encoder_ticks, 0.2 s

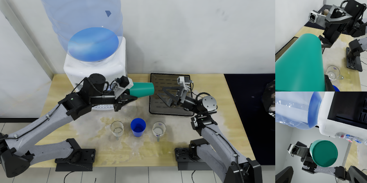R joints 11 44 19 43 -55 90, 209 -124 304, 37 91 17, 27 7 -96, 91. L joints -48 60 58 -20 28 6, 177 5 314, 21 -91 -35, -97 -25 7, 9. Camera -180 2 916, 54 -2 -84, -1 -100 1
2176,2554,2260,2535,1418,3073,91,1507,2731,2709,1819,2364,2118,9

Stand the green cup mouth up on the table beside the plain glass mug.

2060,2514,2283,2475,1378,3050,92,1516,2635,2683,1579,2259,2094,0
